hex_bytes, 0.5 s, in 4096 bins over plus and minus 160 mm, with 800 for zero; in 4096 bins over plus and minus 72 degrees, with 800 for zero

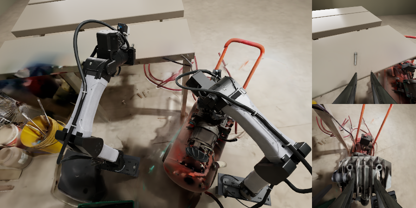R 190 601 347, 31 82 48, 94 -20 -27, 40. L -159 490 555, 23 50 84, 96 2 -28, 28. Camera 1343, -8 87 49, 100 9 0

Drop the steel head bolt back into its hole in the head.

82486297084377A8FAFFF8A3749A1581275F7FAB17
